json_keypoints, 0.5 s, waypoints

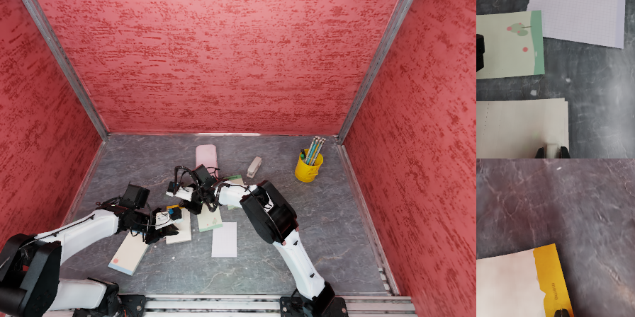R 348 142 25, 5 72 -69, 100 -7 0, 0. L 224 143 68, 11 -65 -75, -98 -18 1, 8. Camera -118 -63 884, 63 -1 -77, 1 -100 2
{"right": {"points": [342.7, 55.6, 107.9, 338.4, 143.0, 25.2, 358.4, 141.6, 25.2]}, "left": {"points": [211.4, 221.4, 158.0, 210.5, 140.7, 68.0, 238.5, 145.8, 67.7]}}

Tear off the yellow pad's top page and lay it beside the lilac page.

{"right": {"points": [339.2, 51.2, 98.5, 334.5, 135.6, 12.7, 354.5, 134.1, 12.5]}, "left": {"points": [194.5, 201.5, 212.5, 192.8, 121.4, 122.7, 212.7, 123.7, 122.5]}}
